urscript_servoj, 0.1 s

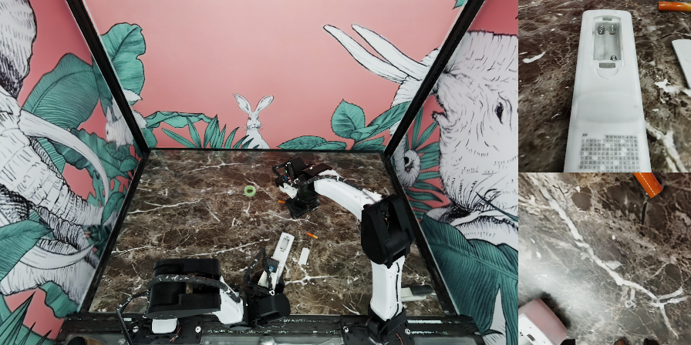R joints 29 117 93 -60 -1 -5, 359 -96 79, 8 8 -99, 56 -83 -2, 36. L joints -83 107 29 29 -50 -42, 161 -8 15, 80 -34 -50, -38 -92 2, 48. Camera -128 47 889, 64 0 -77, 1 -100 1
servoj([0.5106, 2.0341, 1.6288, -1.0449, -0.0212, -0.0823]) # right
rq_move(156) # right
servoj([-1.4567, 1.8629, 0.5115, 0.5039, -0.8772, -0.7261]) # left
rq_move(122) # left

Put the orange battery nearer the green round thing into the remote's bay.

servoj([0.4686, 2.1388, 1.7827, -1.0844, -0.0934, -0.3978]) # right
rq_move(158) # right
rq_move(162) # left
